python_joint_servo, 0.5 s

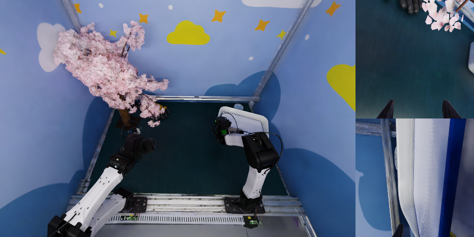R joints 15 111 56 24 43 107, 485 -296 97, 78 -50 -39, -37 13 -92, 29. L joints -21 49 37 -25 1 -43, 271 199 181, 74 -30 -60, 11 -83 54, 54. Camera -126 55 888, 63 -1 -78, 0 -100 1
right.servo_j([0.259, 1.940, 0.969, 0.416, 0.747, 1.864])
right.gripper.move(0.029)
left.servo_j([-0.369, 0.854, 0.641, -0.440, 0.019, -0.745])
left.gripper.move(0.054)

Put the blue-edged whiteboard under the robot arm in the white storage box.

right.servo_j([0.223, 1.884, 1.155, -0.123, 0.584, 2.000])
right.gripper.move(0.050)
left.gripper.move(0.055)
